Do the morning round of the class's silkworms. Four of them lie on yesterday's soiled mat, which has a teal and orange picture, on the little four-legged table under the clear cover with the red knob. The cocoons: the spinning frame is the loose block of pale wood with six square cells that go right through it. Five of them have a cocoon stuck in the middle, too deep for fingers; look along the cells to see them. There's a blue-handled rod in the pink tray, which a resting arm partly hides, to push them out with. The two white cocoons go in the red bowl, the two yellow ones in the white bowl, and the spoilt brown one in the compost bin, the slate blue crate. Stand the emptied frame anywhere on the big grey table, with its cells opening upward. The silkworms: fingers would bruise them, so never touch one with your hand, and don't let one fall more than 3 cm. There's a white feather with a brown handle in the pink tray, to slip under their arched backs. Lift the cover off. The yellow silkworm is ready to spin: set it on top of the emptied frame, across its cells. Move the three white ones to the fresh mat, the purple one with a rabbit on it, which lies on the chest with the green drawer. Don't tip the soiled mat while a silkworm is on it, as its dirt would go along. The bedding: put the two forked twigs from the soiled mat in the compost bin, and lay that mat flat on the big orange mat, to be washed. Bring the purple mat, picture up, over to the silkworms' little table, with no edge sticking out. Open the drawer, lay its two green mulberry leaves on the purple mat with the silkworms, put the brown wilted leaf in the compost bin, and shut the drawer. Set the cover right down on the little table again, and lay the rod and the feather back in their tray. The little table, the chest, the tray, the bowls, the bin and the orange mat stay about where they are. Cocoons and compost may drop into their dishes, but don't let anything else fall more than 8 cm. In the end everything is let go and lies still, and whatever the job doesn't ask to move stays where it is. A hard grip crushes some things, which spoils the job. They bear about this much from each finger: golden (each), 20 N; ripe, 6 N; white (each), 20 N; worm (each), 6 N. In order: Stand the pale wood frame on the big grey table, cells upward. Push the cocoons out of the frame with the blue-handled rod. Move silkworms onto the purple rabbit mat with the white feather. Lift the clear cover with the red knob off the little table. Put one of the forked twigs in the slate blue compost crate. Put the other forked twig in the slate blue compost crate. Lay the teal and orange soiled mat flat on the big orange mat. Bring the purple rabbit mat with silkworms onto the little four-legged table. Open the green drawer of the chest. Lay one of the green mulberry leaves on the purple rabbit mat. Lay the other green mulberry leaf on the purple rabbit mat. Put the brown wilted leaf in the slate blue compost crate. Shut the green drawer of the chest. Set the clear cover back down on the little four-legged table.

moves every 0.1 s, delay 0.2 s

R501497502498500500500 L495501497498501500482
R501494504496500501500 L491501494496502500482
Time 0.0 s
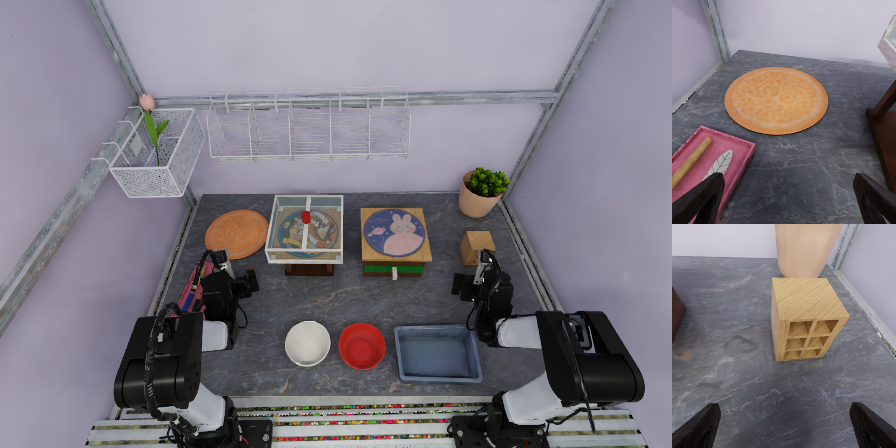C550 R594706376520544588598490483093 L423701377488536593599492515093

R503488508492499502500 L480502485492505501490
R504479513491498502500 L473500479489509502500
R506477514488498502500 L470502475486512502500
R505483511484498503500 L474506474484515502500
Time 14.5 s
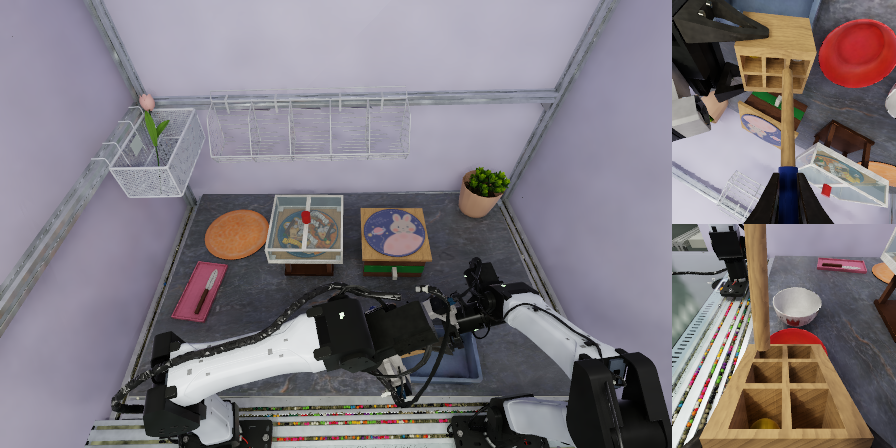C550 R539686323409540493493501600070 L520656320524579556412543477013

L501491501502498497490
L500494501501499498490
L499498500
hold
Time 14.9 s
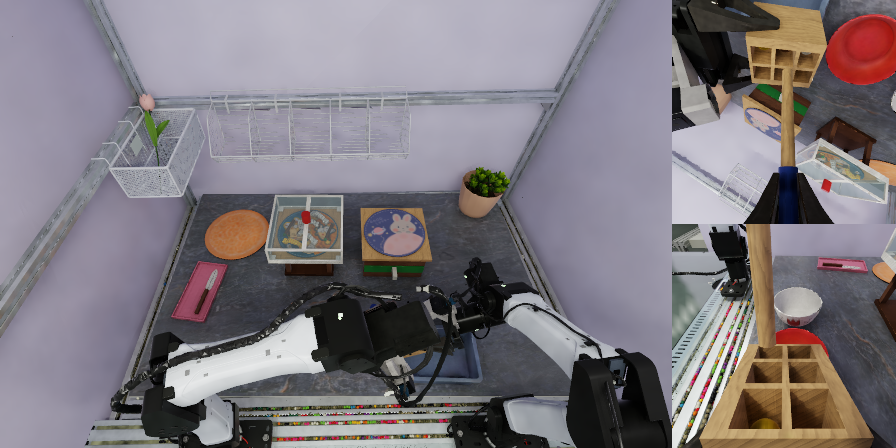C550 R539686323409540493493501600070 L520654320526577558414546477013

hold
L501502500
L503504499500501501490
L503505499
L505507499
L507509499500501503490
L507511499499501503490
L508513500499501504490
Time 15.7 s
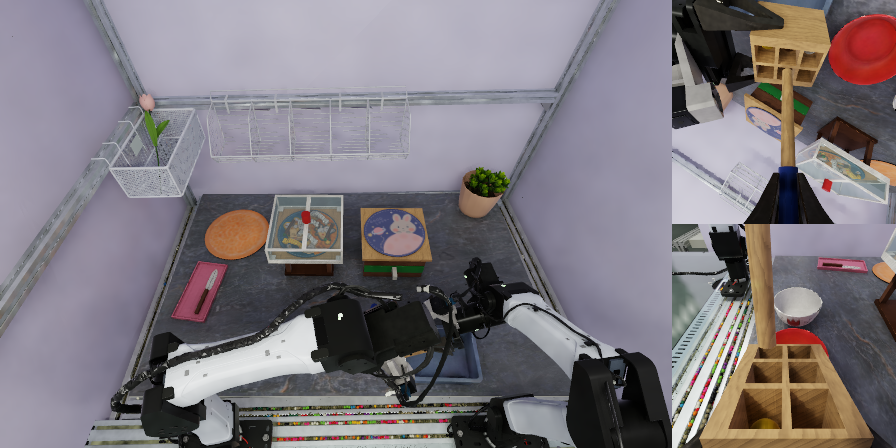C550 R539686323409540493493501600070 L521653320526577558415547477013

L508512500499501504490
L508510500499501503490
L508510500499501503490
L508510500499501503490
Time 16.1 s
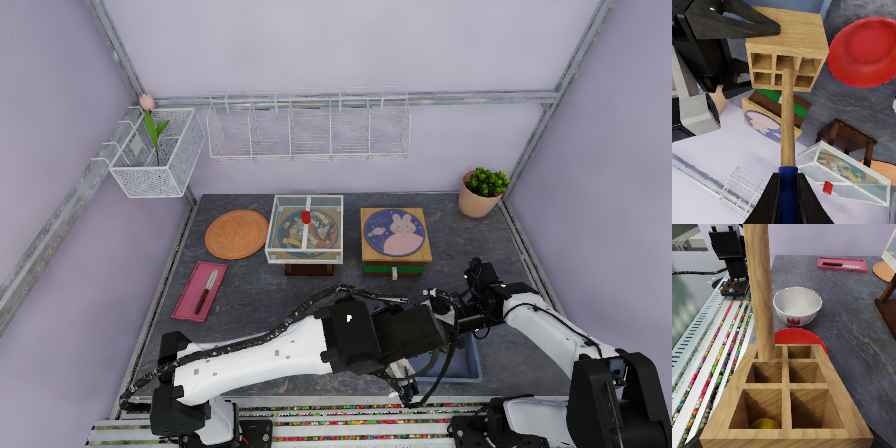C550 R539687323409540493493501600070 L522656320524578558413544477013

L508509500
L508510500
L508510499
L508510499
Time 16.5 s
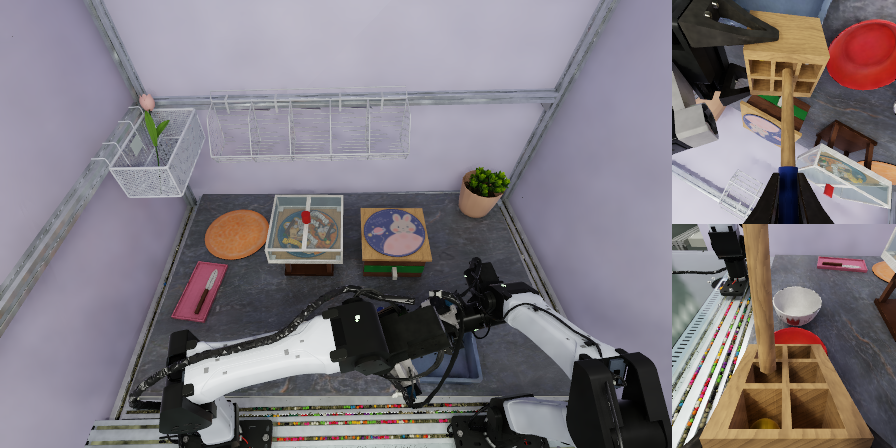C550 R539686323409540493493501600070 L524658321523579558412542477013

L508513499
L508515500
L506516499499501503490
L506518499499501504490
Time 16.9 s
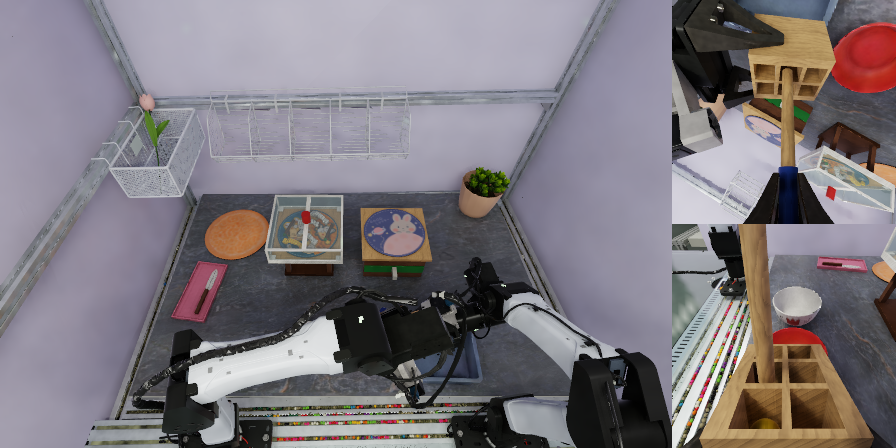C550 R539686323409540493493501600070 L525658321524578558413544477013

L506519499499501503490
L506519499499500503490
L506519499
L506519499
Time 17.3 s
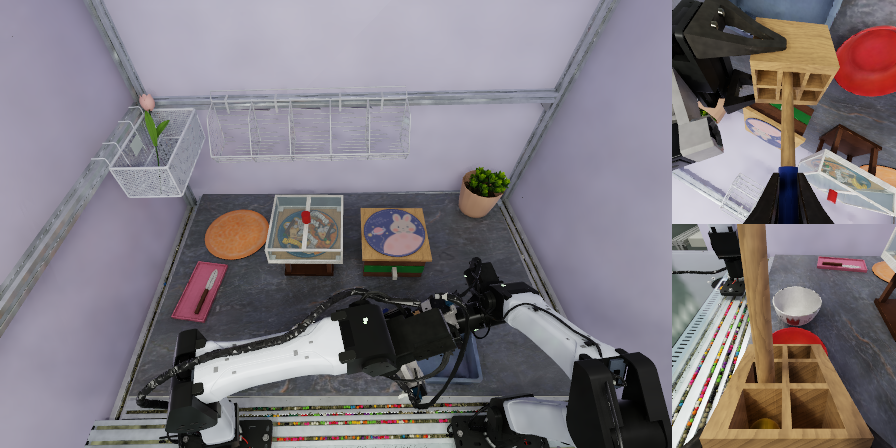C550 R539687323409540493493501600070 L526661321524578558413543477013

L505518499
L506519499
R499498500 L507521500
R499498500 L507521500499501503490
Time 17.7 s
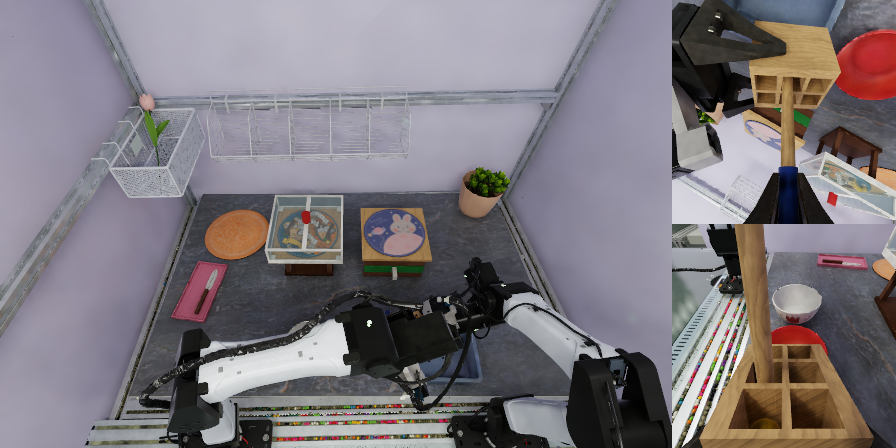C550 R540687323409542493493501600070 L527662321523578558413543477013

R499497500 L507520499499501503490
R499497500 L505517499499501503490
R499497500 L504515499
R499497499 L504515499
